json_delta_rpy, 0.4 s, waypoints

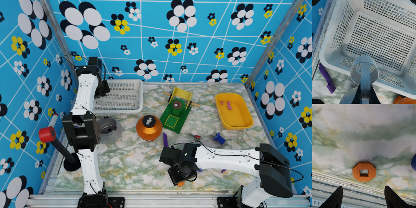R 106 -42 55, -1 0 -100, 37 -93 0, 65. L 482 359 184, 33 12 -94, 39 -92 2, 12. Camera -126 86 876, 62 -2 -78, -1 -100 2

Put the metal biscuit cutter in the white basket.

{"right": {"position": {"x": -0.1, "y": 0.0, "z": 0.0}, "rotation": {"roll": 0.7, "pitch": -0.3, "yaw": -0.4}, "grip": 0.70}, "left": {"position": {"x": 29.2, "y": 19.5, "z": -68.6}, "rotation": {"roll": 0.5, "pitch": -0.8, "yaw": -0.1}, "grip": 0.00}}
